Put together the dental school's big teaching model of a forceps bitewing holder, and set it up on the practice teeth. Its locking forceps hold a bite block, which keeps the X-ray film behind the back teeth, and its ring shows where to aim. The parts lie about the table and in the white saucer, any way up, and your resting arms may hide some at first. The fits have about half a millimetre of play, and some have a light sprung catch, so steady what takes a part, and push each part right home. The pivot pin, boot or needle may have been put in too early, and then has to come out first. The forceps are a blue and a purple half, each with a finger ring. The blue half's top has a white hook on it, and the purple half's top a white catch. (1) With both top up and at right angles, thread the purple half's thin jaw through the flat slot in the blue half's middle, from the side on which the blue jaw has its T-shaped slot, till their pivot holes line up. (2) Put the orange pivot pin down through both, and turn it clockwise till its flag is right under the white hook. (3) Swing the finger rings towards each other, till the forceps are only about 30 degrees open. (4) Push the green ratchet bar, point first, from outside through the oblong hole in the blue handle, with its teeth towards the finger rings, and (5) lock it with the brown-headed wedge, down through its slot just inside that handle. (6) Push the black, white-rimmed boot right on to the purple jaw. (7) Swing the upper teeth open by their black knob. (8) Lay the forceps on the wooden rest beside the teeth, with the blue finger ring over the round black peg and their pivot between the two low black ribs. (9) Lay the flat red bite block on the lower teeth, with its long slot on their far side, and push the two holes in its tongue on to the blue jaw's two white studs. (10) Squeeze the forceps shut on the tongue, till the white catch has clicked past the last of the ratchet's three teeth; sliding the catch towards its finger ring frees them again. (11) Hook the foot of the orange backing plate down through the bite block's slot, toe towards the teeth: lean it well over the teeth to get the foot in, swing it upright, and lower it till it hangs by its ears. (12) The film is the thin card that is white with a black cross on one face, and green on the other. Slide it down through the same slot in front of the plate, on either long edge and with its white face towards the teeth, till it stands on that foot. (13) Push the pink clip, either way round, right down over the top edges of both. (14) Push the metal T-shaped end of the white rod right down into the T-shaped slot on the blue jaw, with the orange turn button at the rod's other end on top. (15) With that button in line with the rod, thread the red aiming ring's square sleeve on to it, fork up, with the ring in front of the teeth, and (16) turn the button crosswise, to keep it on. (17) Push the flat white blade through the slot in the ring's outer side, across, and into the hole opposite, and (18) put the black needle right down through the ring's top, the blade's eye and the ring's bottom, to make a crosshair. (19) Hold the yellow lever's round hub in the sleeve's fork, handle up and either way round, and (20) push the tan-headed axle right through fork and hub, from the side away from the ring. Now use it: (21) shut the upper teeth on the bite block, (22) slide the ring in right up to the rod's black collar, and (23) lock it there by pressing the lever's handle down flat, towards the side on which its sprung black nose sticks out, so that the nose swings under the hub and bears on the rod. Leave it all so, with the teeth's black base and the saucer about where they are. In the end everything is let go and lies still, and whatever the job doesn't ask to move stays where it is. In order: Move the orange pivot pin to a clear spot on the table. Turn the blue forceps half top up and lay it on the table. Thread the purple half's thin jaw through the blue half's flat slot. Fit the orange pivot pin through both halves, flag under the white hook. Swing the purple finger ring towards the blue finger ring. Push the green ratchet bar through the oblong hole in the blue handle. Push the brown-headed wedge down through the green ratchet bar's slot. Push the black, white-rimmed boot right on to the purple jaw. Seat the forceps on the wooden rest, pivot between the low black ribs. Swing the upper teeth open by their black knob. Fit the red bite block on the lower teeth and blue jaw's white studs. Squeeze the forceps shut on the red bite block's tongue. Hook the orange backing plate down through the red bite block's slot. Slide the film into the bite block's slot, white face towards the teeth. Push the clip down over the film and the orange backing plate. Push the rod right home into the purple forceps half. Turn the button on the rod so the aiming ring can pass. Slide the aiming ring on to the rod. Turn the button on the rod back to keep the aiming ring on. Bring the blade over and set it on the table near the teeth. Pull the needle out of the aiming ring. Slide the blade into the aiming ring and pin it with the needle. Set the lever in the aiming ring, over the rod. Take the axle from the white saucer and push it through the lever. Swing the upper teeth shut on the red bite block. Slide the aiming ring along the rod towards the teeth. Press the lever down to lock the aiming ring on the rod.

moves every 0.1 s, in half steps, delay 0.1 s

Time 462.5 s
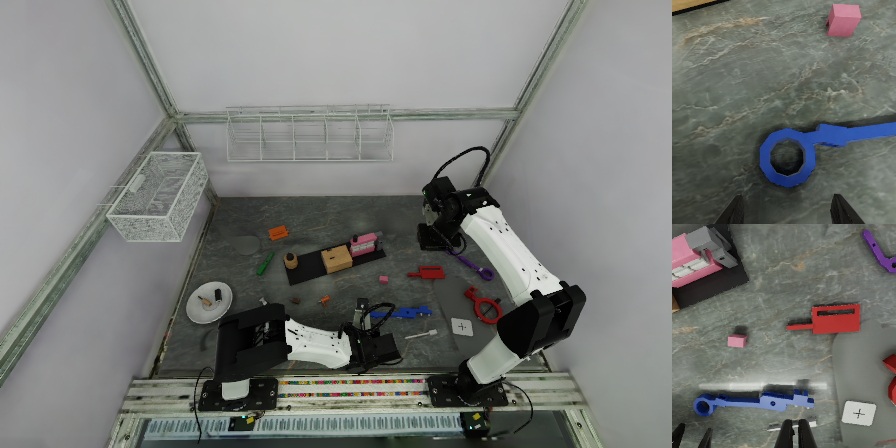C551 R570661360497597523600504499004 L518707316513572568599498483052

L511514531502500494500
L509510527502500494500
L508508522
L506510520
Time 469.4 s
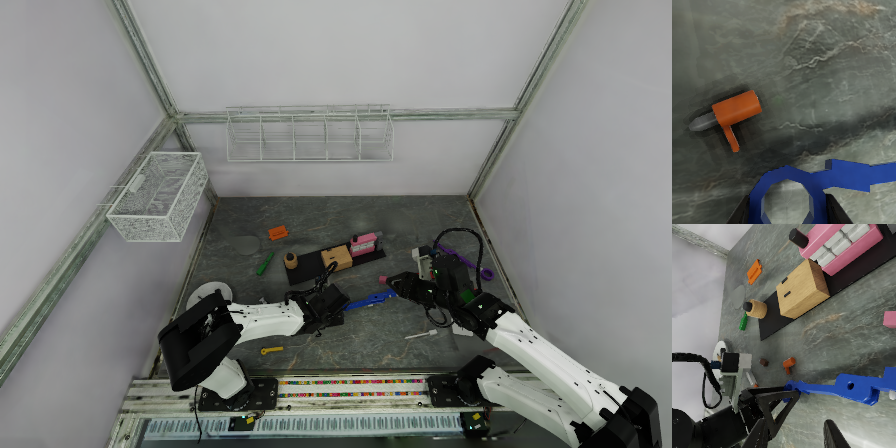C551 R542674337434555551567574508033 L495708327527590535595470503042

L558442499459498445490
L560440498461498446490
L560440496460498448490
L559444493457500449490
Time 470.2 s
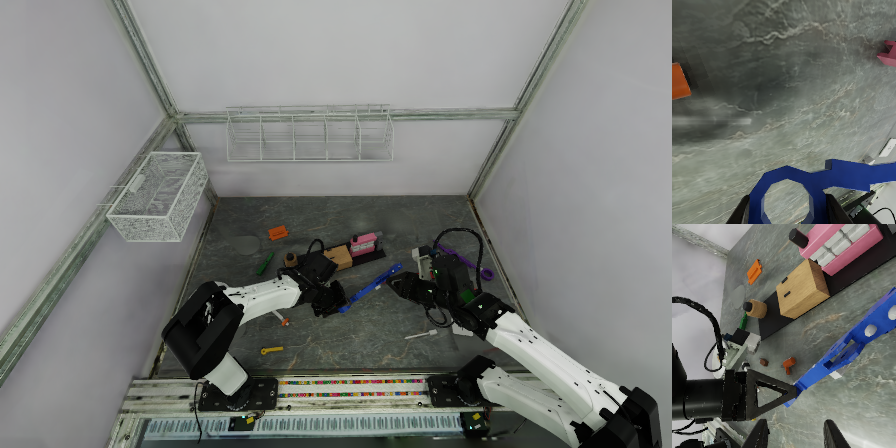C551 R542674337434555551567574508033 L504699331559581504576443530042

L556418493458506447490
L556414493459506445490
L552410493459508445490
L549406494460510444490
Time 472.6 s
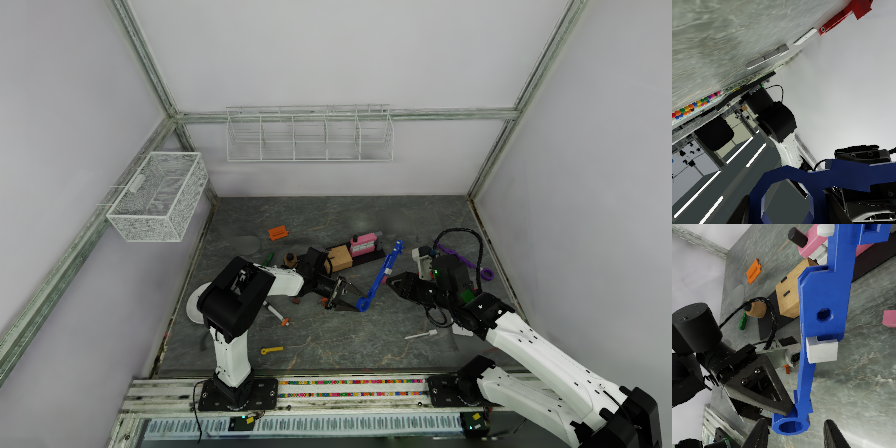C551 R542674337434555551567574508033 L514691329591519464540440569042

L499472487504510483490
L498470489504512483490
L497472486504512483490
L497472486503512485490
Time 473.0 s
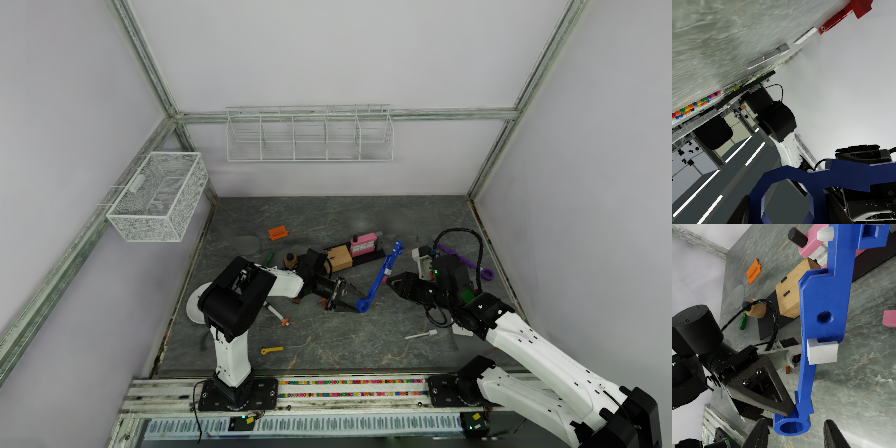C551 R542674337434555551567574508033 L514691329591518463540439569042

L498474489504510486490
L497478493505506489490
L499484497505504492490
L498488499503502495490
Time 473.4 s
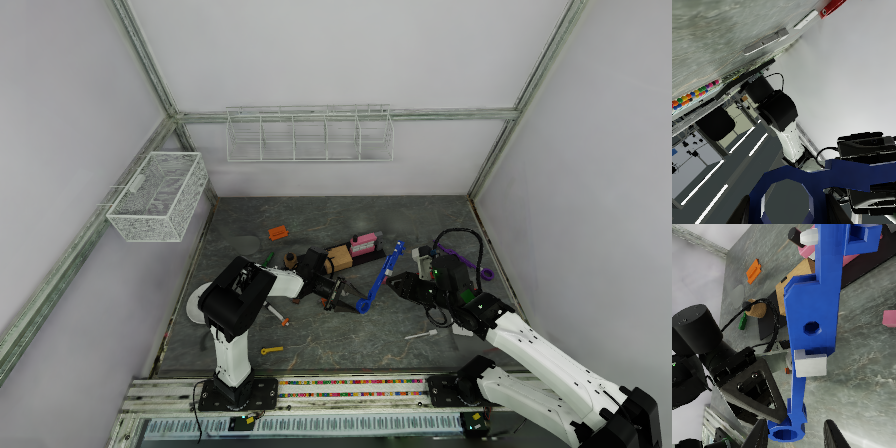C551 R542674337434555551567574508033 L514689328591513460539437567042

L498494499
hold
hold
hold
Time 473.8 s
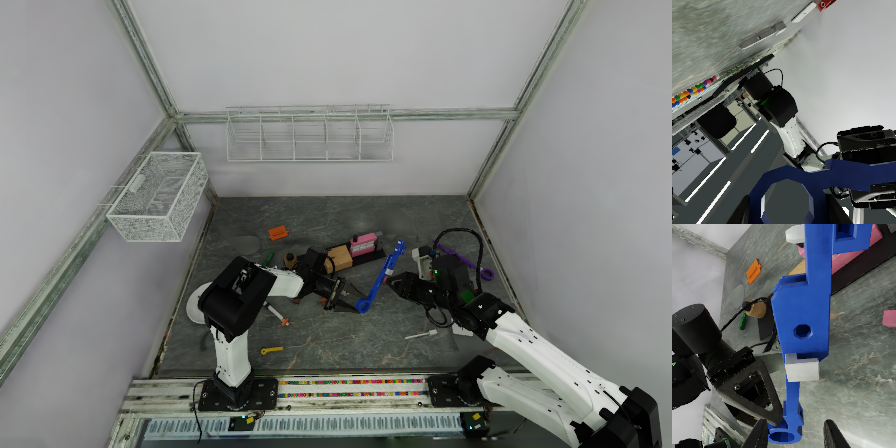C551 R542674337434555551567574508033 L514688328590512459539436567042

hold
R487508509501500503500
R478514516
R472516522502502504500
R476504523506504506500
R482496521507506507500
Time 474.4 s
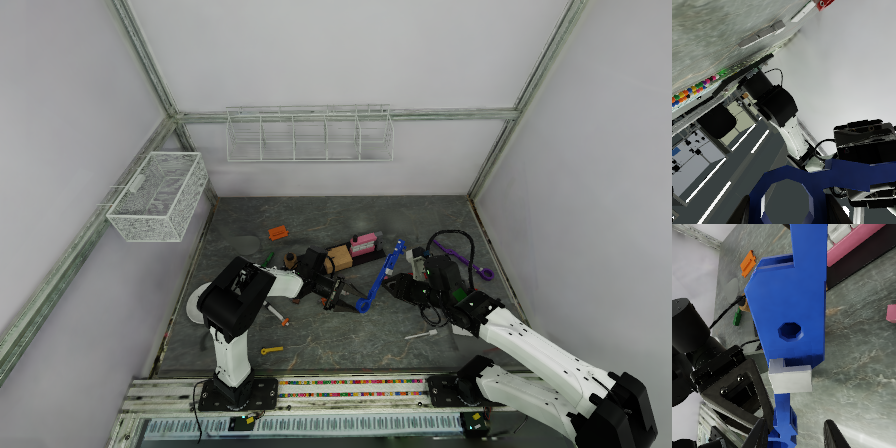C551 R539679338434557548568573507033 L514688328591512459538436566042

R484494521506506506500
R485498519503504507500
R488502516
R490498512
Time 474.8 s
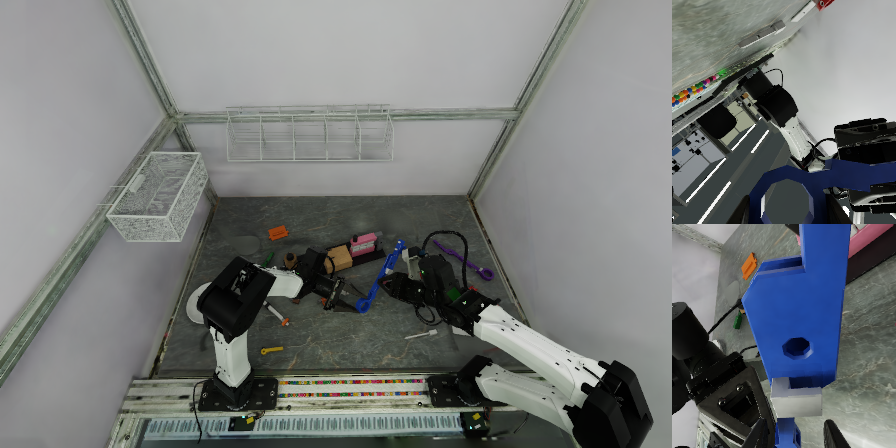C551 R537680339434556550568573507033 L514688328591512459538436566042

R489500510502502504500
R488502511
R491502511501502503500
R494498510
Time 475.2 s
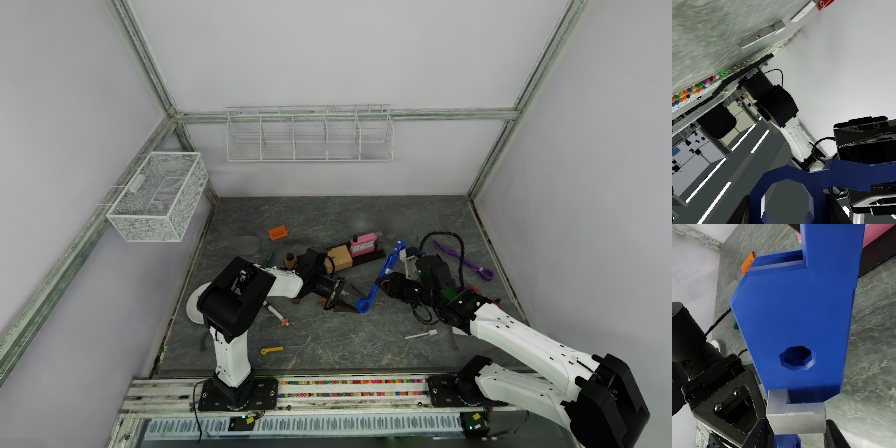C551 R536681340434557549568573507033 L514688328591512459538436566042

R497494508
R497492508
R496492507
R498492506
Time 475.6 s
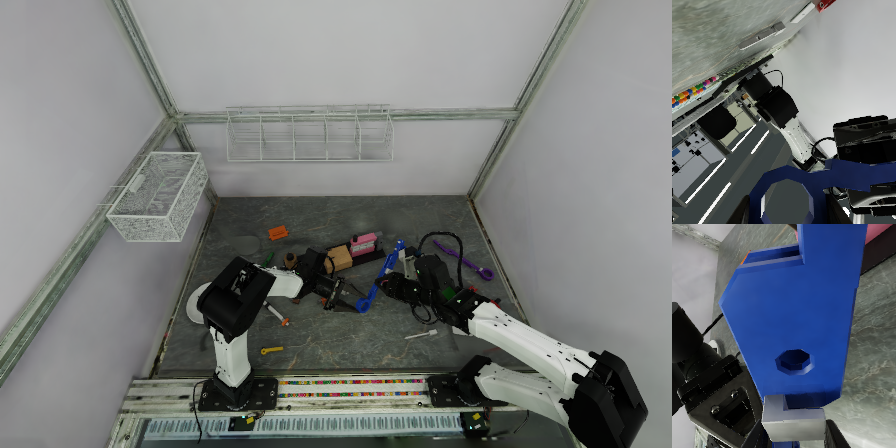C551 R535681340434556549568573507033 L514688328591513460538436566042

R498494506
R498496503
hold
hold
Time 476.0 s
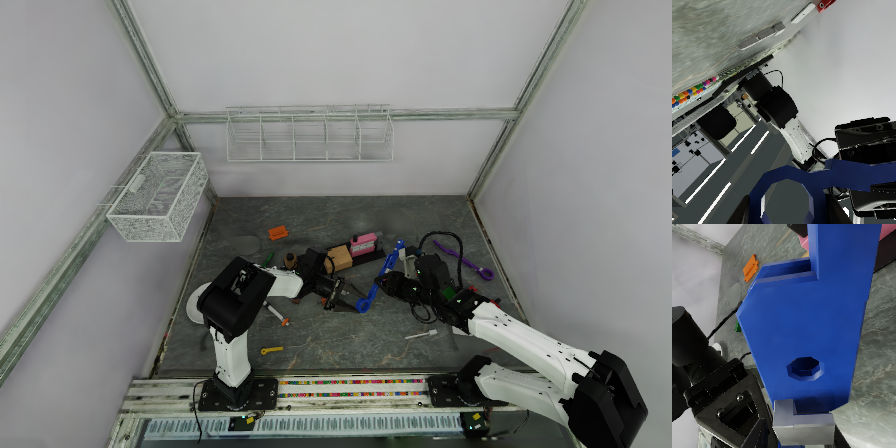C551 R535680341433555550567574507033 L514688328591513460538436566042

hold
hold
R501502498498500499467
R501500498500500500467
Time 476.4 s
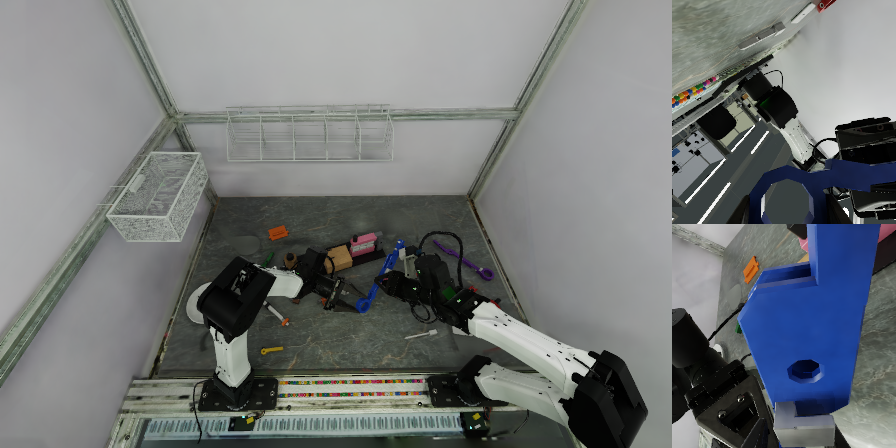C551 R535680341433555550566575507013 L514688328591513460538436566042

R501500498498500499487
R503504499499500497491
R503504499499500497491
R503504499499500497491
R503504499
R503504499
R503504499
R503504499
R503504499
R503504499
R503504499
R503504499
R503504499
R503504499
R503504499
R503504499
R501504498
R501504498 L500498500500500500514
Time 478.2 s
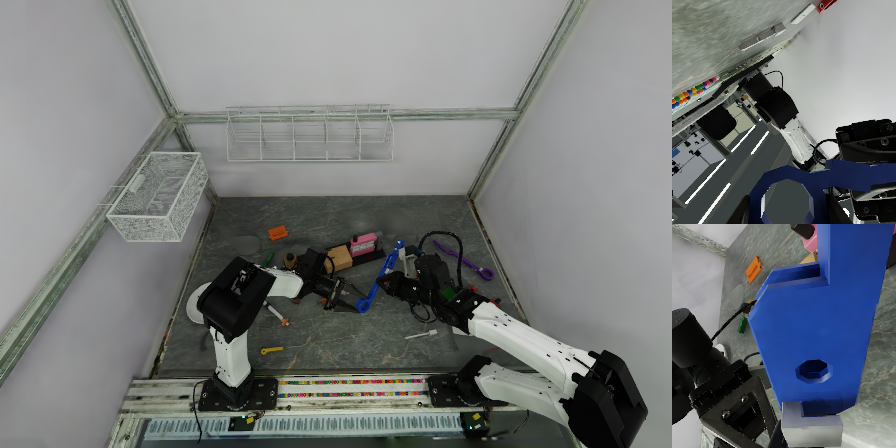C551 R535680341433554550566575507010 L514688328591513460538436566042

R501504498 L500498500500500500513
L500498500500500500510
R493486503503500507491
R490480505503500509491
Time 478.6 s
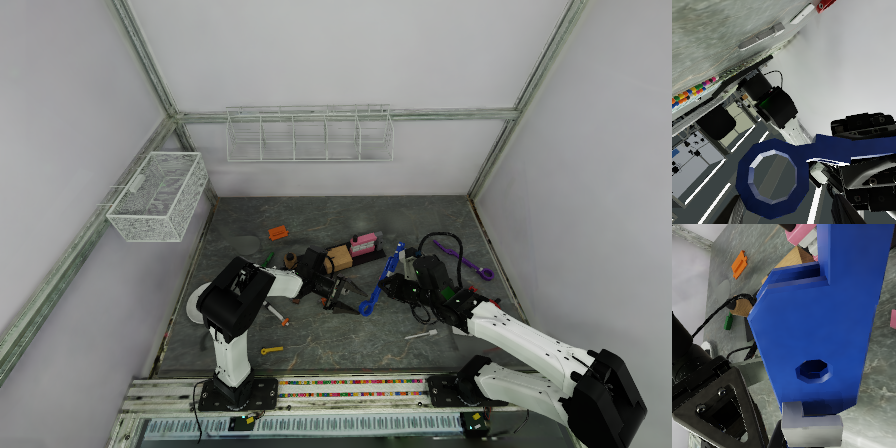C551 R536683340436559549570571505010 L513688328591513460538436566053

R490478505505500510491
R490478505505500510491 L495504497
R491480506503500509491 L488504497499502502500
R492482505503500509491 L484504499
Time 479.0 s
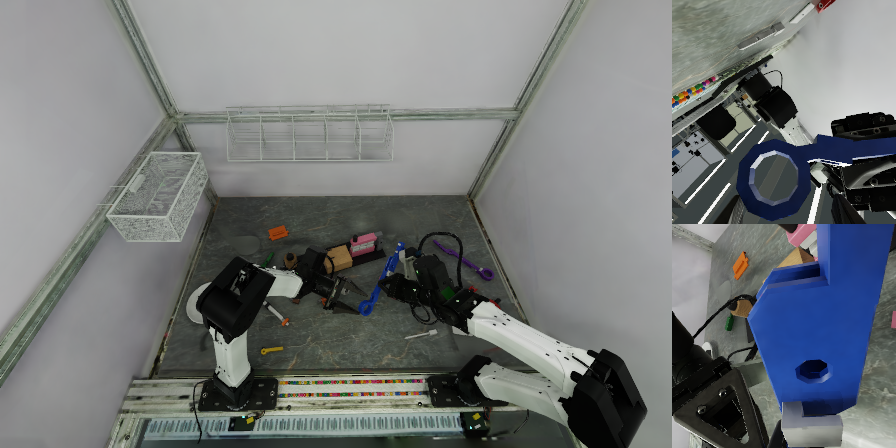C551 R536682341435558550569572506010 L513688328591513460538436566053

R494486501503500507491 L483500504
R496490500 L483498504
R498496499 L481498500500502500500
L477498499
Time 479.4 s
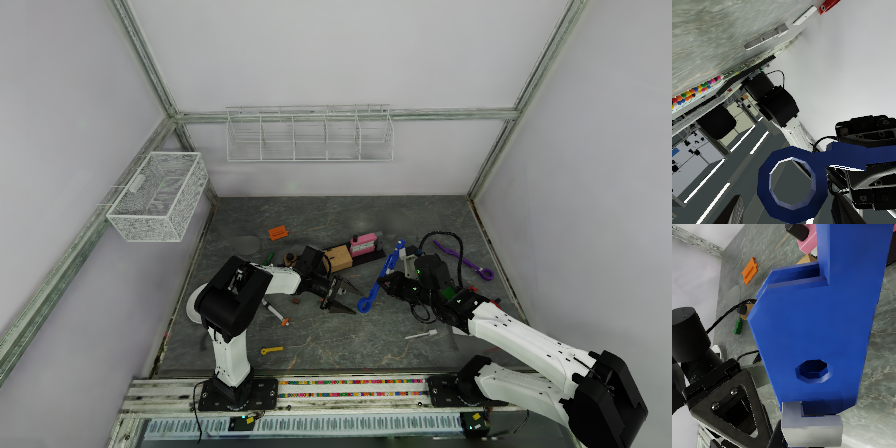C551 R535680341434555551567574507010 L510688328591513460539437567053

R501504498 L475494503
R501504498 L476492504
R501504498 L478494500
R501504498 L484500495
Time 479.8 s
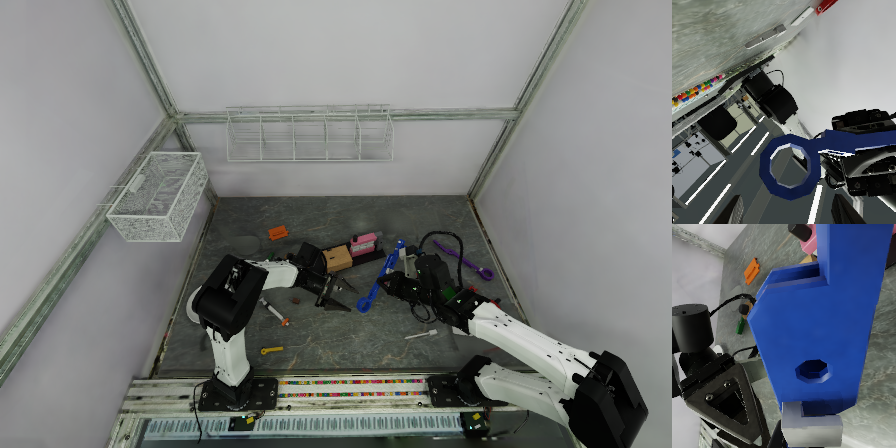C551 R535680341434555551566574507010 L507687330591513460538435566053

R501504498 L489504498
R501504498 L492504505
R501504498 L492504512496500500500
R501504498 L494510510
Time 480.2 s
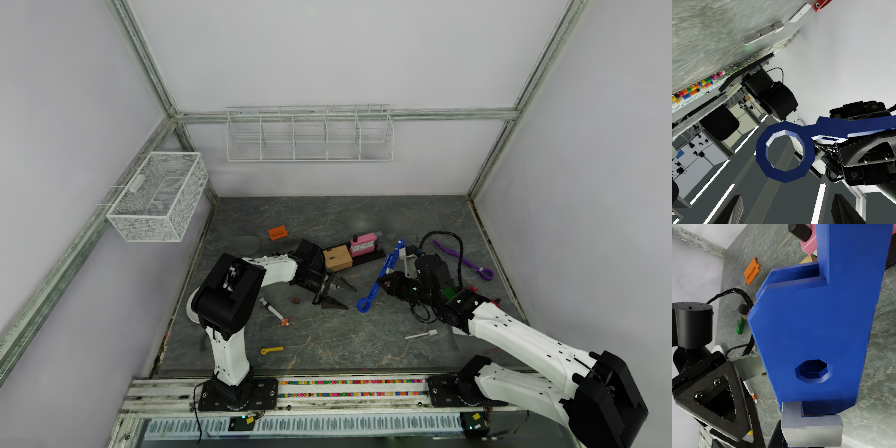C551 R535680341434555551566574507010 L505685331591514460538433564053

R503504499 L493514503494500501500
R503504499 L497514501494502501500
L500514500494502501500
L500514500492502502500
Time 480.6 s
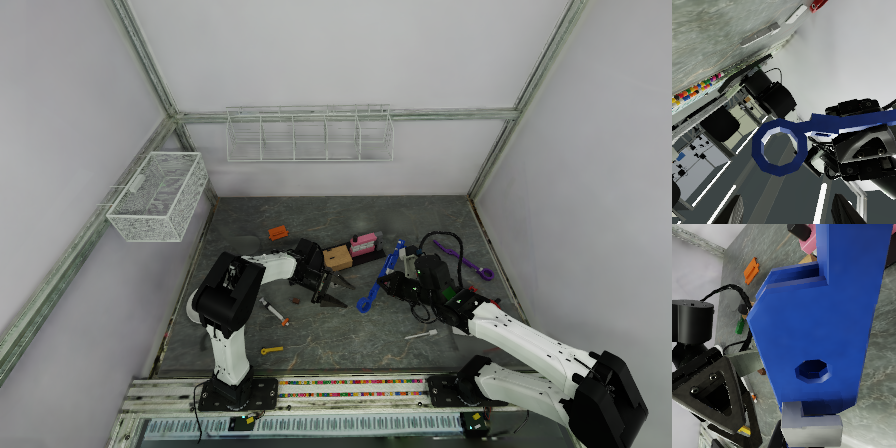C551 R535680341434555551567574507010 L505685332591513460538433564053

L500514500492500502500
L500514500492500502500
L500510500494500501500
L500508500
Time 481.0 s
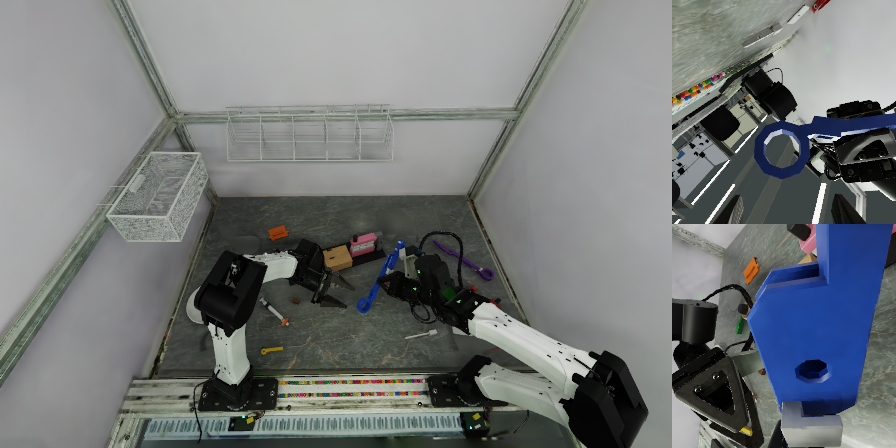C551 R535680341434555551567574507010 L505686332591513460538434565053

hold
hold
hold
hold
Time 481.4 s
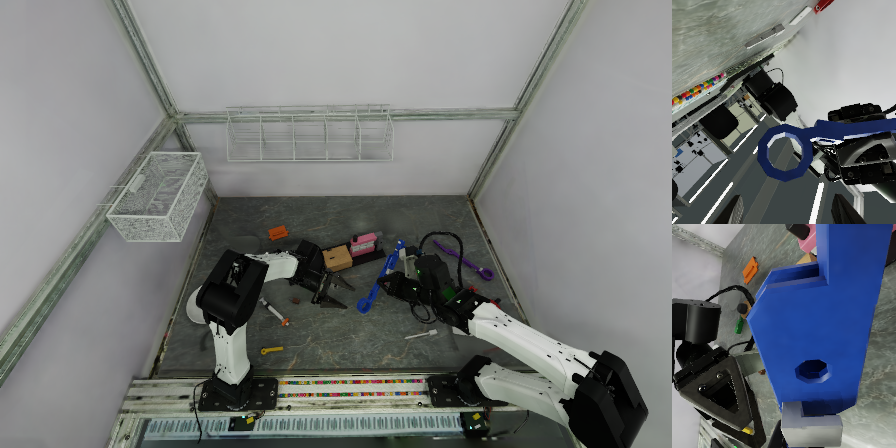C551 R535681341434555551567574507010 L505687332591513460538435565053

R520502477492498495491
R541504455485498490491
R538502455485498490491
R541490462484504492491
R541486469482510491491
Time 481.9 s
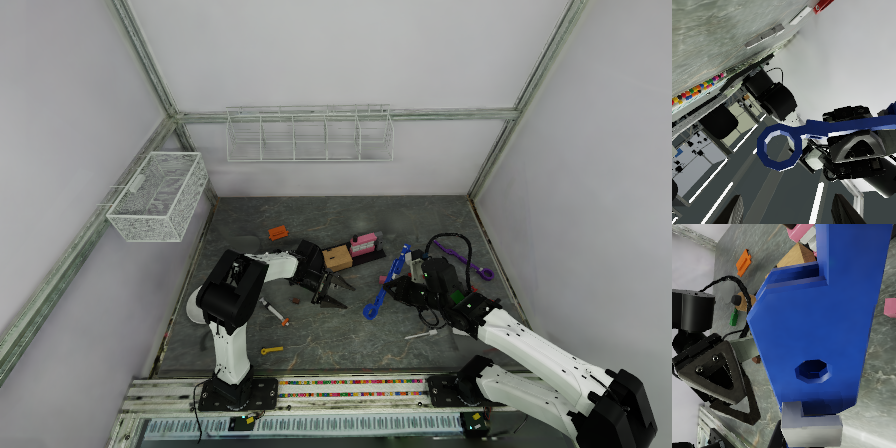C551 R540680335436560547569572503010 L505687332591513460538435565053

R533490478473514487491
R523496486468518487491
R514518493460520481491
R511536490455520478491
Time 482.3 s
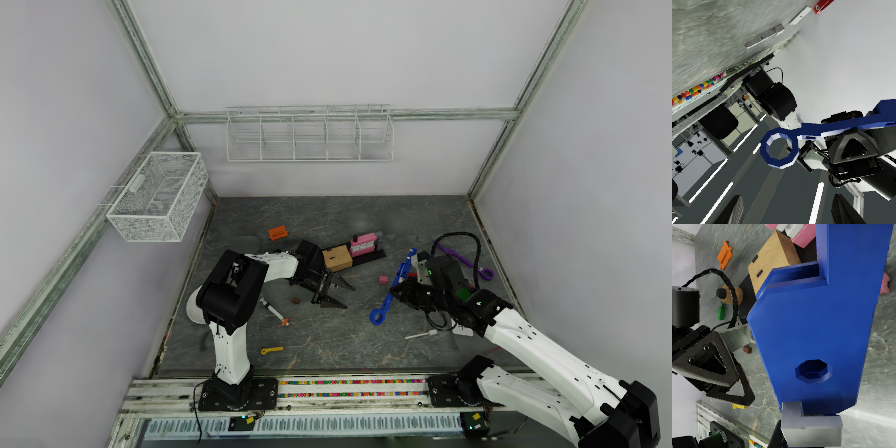C551 R543679332442570542573568490010 L505687332591513460538435565053

R509544489454520475491
R505540489456520476491
R503540492456520476491
R504542493456520476491
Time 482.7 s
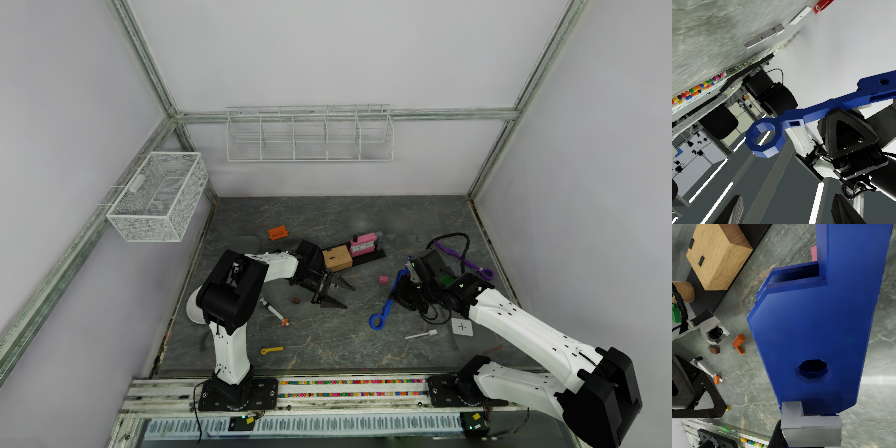C551 R543686331454584527579553469010 L505687332591513460538435565053

R503546492456520476491
R501548491454520475491
R499550490454520475491
R498552492454520475491
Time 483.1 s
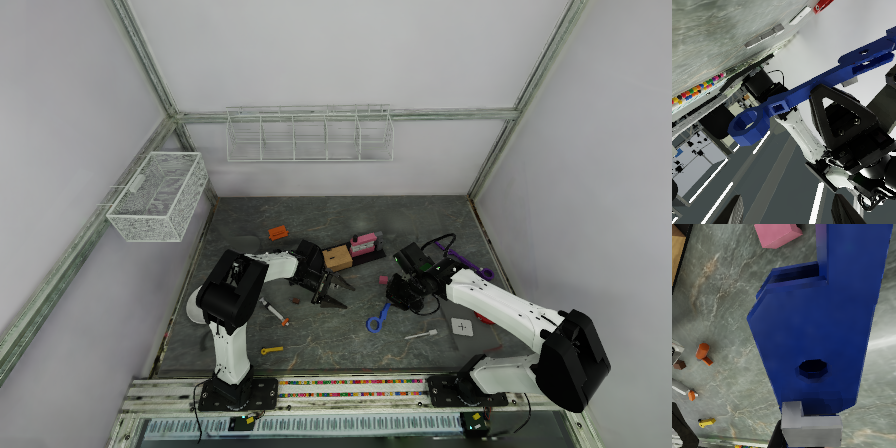C551 R542694331466593511581535453010 L505687332591513460538435565053

R498556492456518476491
R497560493456518476491
R498540492469514482491
R502536489475512487491
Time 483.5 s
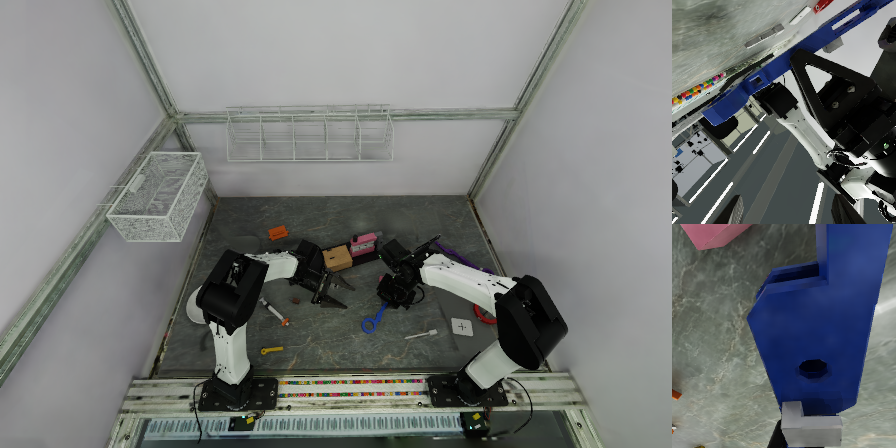C551 R540703333476597495580517443010 L505687332591513460538435565053

R503532488479510489491
R503536492480508490491
R503536492480508490491
R502528494485506490491
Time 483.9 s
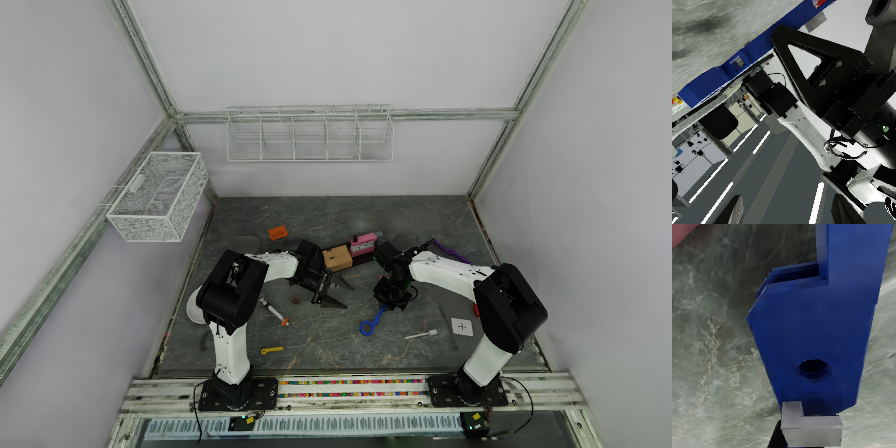C551 R540708332479597488579510440010 L505687332591513460538435565053

R498518496488506492491
R499516497492506495491
R502516497493504496491
R503518495493504496491
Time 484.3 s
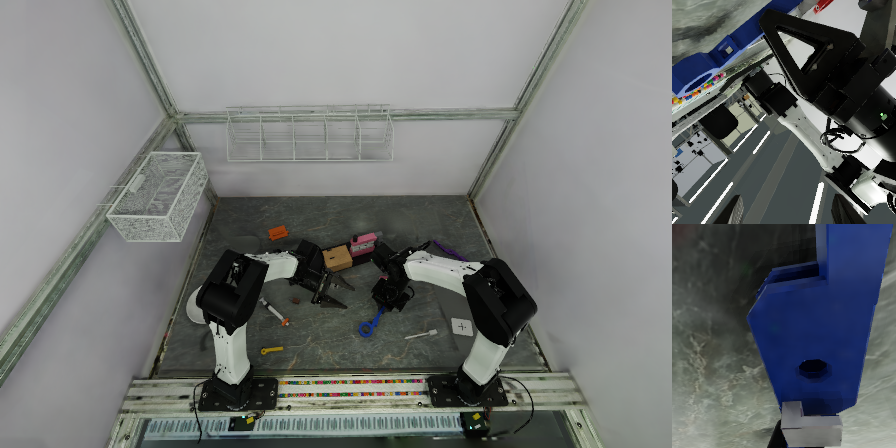C551 R539711333480597487579509439010 L505687332591513460538435565053

R506518490492504495491
R510520485490504494491
R515522481487504491491
R514520478487504491491
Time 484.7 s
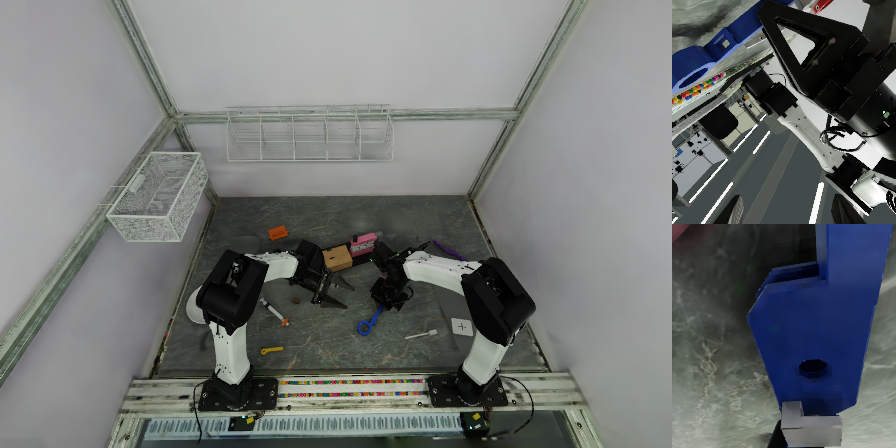C551 R538712334479597488579510439010 L505687332591513460538435565053

R513516480487504491491
R513512480488502492491
R514512483488504492491
R512512481488504492491
R512512481489504491491
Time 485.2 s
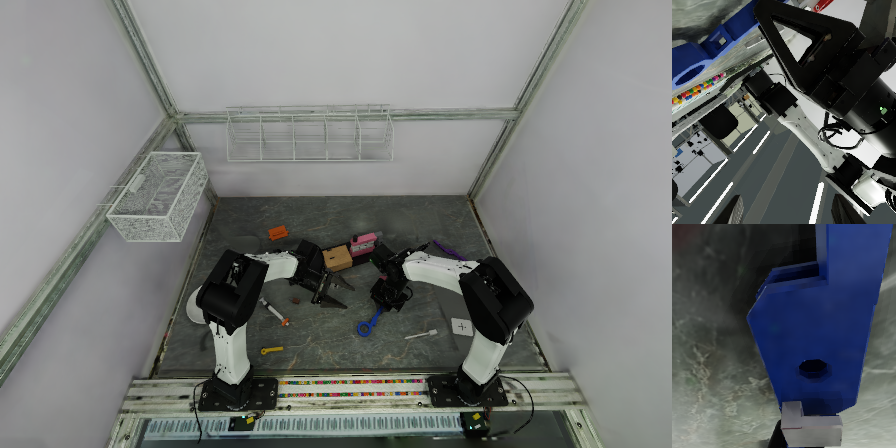C551 R539713333479597487579509439010 L505687332591513460538435565053

R512508481491502492491
R511504486493502493491
R509500489495502497491
R507502493
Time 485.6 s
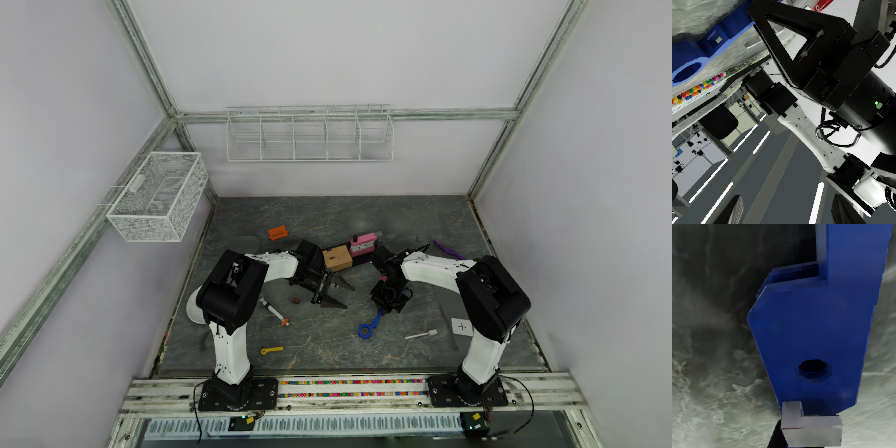C551 R540714332481597484578505438010 L505687332591513460538435565053

R505502496
R501500498
hold
hold
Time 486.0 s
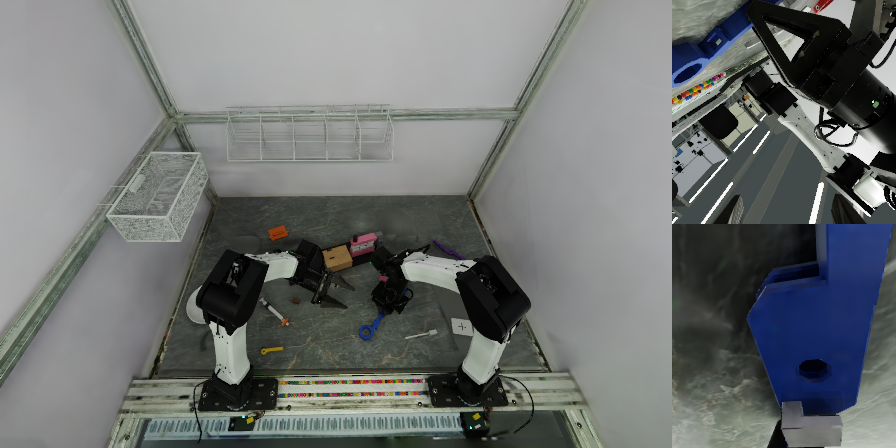C551 R540714331482597483578504438010 L505687332591513460538435565053

hold
R499500502500500500514
R499500502500500500512
R499500502500500500510
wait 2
